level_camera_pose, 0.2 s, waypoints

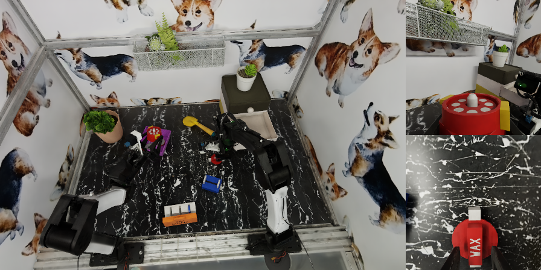R 64 915 497, -26 97 -1, -6 -1 100, 35. L -197 707 478, 51 -19 84, 84 -11 -53, 56. Camera 954, -1 83 56, 100 1 0
R516729374474597499494499600035 L451677369551481584584489447056

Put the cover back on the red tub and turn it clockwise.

R515730374474597498494501600002 L451677369551481584584489447043
